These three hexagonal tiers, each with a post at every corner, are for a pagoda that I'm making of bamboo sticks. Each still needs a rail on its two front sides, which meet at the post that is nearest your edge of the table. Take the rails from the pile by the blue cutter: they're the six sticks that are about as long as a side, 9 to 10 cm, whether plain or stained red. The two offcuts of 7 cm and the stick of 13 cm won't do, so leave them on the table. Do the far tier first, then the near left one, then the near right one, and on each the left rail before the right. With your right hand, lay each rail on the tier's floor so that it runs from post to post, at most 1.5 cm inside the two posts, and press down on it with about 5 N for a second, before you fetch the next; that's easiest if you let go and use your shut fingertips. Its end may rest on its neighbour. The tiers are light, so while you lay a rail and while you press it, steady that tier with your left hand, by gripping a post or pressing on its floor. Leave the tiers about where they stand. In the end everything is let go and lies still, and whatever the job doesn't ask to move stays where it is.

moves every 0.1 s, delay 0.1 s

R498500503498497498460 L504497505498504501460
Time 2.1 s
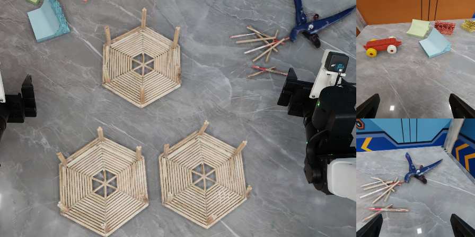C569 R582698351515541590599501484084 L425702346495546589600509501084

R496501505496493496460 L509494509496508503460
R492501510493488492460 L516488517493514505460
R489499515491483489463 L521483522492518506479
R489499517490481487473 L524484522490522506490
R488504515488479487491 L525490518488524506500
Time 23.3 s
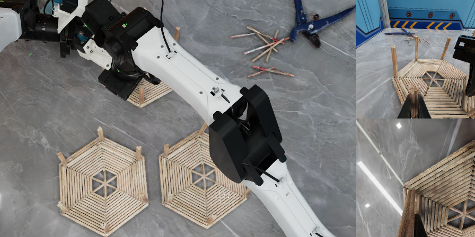C569 R482716351485599508554501584000 L474706375598518502502500400009

R503513497498500498500
R504513497498500497500
R503513496498500497500
R504513496498500497500
R504513497498500497500
R504513497498500497500
R504513497498500497500
R504513498498500498500
R504513498498500498500
R503513497498500497500
R503513496498500497500
R503513496498500497500
R504513498498500498500
R501498500501500500500
R498482503503500503500
R497471503505500504500
R496460504506500505500
R496444504508500507500
R496428504510500508500
R496410505513500511500
R495416505513500511500
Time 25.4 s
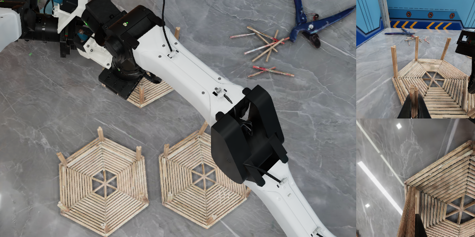C569 R482710351484598510554500584000 L474706375598518502502500400009

R497412505514500512500
R507421504512499510517
R516427504511498508517
R529439506509496506512
R540451507507495503500
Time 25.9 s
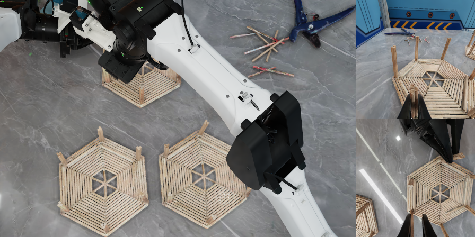C569 R485691352477596518553497585016 L474706375598518502502500400009

R545463508505494501500
R543470508505493500500
R541472506504492500500
R540472504504491500500
R540471504505491500500
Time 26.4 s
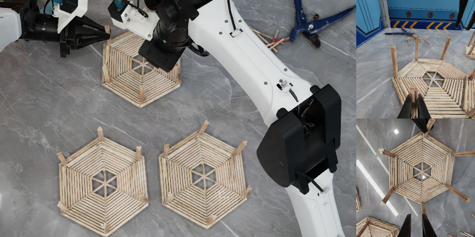C569 R503691356482597514549497587016 L474706375598518502502500400009

R541473503505491500500
R541475504505491500500
R540477505505491500500
R540480505505491499500
R539483505505490499500
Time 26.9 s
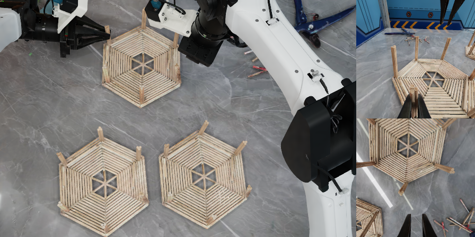C569 R523693358487599509542497591016 L474706375598518502502500400009

R538484505505490499500
R538485506506490499500
R537487508506490499500
R537488508507490499500
R536490510507490499500
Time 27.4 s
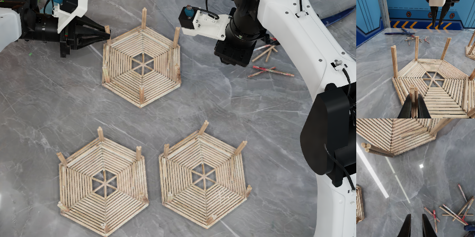C569 R538699360490599505535499594016 L474706375598518502502500400009

R537492509507490498500
R537492511507490498500
R537494511507490497500
R536496511506491497500
R533497510505491496500
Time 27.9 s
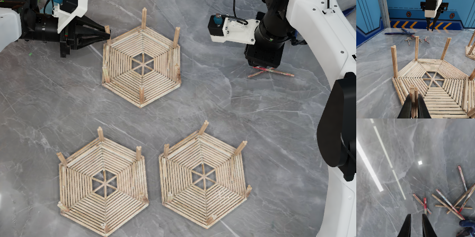C569 R553705362493600503527499596016 L474706375598518502502500400009

R526496509505493497500
R520501507504494497500
R514505505503495498500
R511506505503495498500
R510504506503496499500
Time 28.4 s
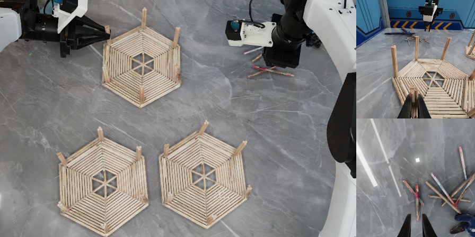C569 R560708363495600504521497598016 L474706375598518502502500400009

R509501506503497499500
R508498506503498499500
R506498505503499499500
R504499504503499499500
R504500503
